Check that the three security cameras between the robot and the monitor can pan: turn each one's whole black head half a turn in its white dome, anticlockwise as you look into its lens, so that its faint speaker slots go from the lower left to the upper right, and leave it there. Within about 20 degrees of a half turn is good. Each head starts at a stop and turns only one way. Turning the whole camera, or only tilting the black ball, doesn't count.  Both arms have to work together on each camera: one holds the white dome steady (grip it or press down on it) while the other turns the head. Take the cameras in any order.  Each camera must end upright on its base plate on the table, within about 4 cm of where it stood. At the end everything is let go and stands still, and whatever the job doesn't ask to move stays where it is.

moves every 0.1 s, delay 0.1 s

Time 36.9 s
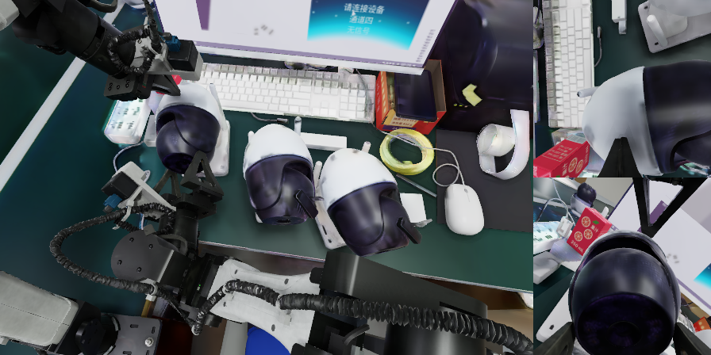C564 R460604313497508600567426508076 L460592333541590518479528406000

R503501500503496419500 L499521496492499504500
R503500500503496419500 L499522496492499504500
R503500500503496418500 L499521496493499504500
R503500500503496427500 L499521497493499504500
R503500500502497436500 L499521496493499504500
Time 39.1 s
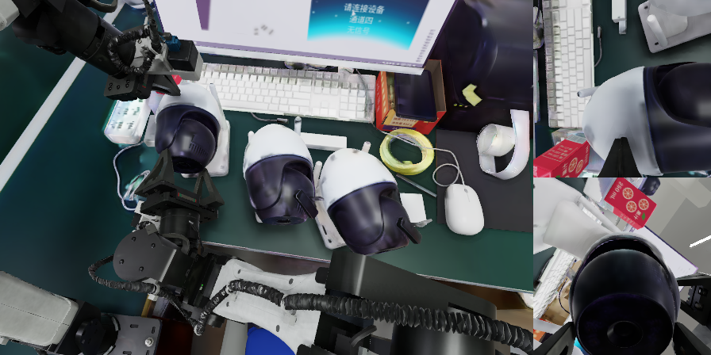C564 R460604313497503600444417501076 L460592333541590518479528406000

R498495499500500500518 L497515496500500500500
R500494494500500502511 L497506492496500501500
R500489489501500505500 L499496489492500502500
R502490480501499505500 L500486488490500503500
R503490471501498505500 L500476490491500502500
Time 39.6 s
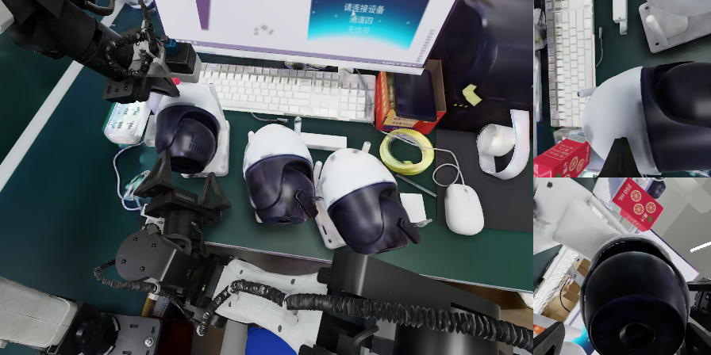C564 R462606312497505600440420502094 L460591332541589517480528406000

R503491466501498506500 L500471493494500502540
R500489464501498506500 L499473494495500502540
R496485469502497507500 L501479498497500501540
R493477474502496509500 L501485503499500501540
R493473482503497511500 L501493502499500501540
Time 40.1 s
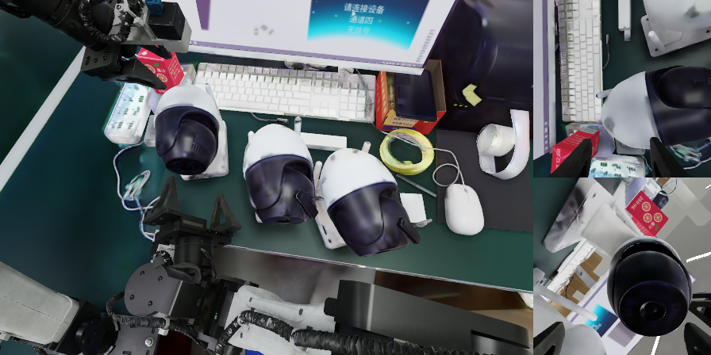C564 R464611302493508599434425501094 L460579332541589519480529407066

R493473488503499512500 L501499501498500501528
R493475491503499512500 L501502500497500501512
R493476492503500512500 L501502500498500501505
R493476492503500512500 L501502501
R492475492503499512500 L501501501
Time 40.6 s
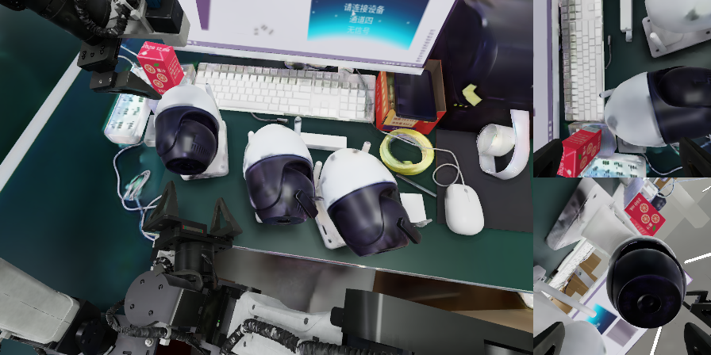C564 R464610301492508599434425500094 L460578332541589519480529407093

R493476493503500512500
R494478496502500511500
R496484499502501509500
R497490501501500506500
R497494501501500504500
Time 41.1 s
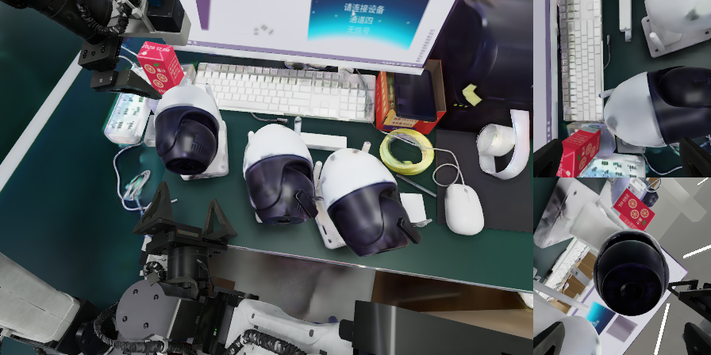C564 R463605299491505599440420499094 L460578333541589518480528406093

R498497501
R498499501
hold
R499502500
R500503500
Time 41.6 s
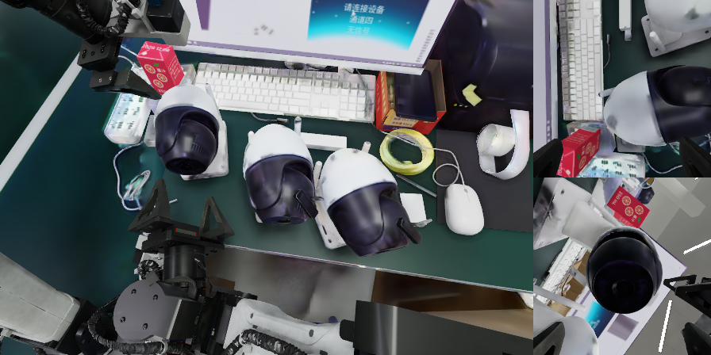C564 R462604299491504600443418498094 L460578333541590518480528406093

R500502500
R500503500
R500502500
R500502500
R500503500
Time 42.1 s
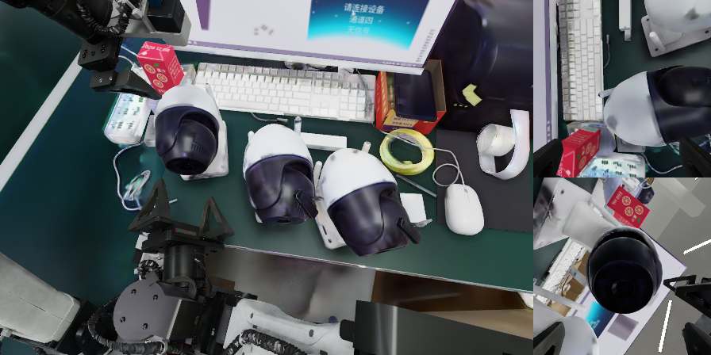C564 R462604299491504600443418498094 L460578333541590518479528406093

R500503500
R500502500
R500502500
R500502500
R500502500
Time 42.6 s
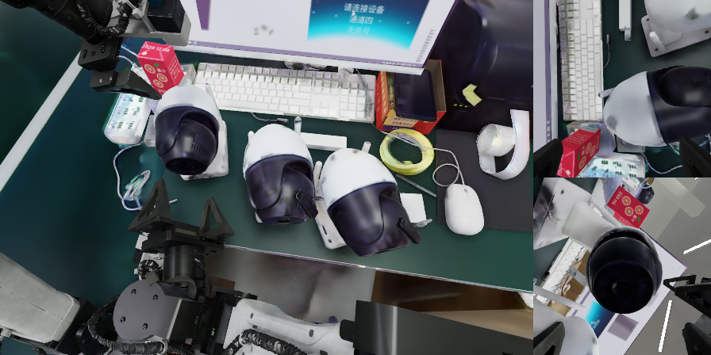C564 R462604299491504600443418498094 L460578333541590518480528406093

R500502500
R500502500
R500502500
R500502500
R500502500
R500502500
R500502500
R500502500
R500502500
done
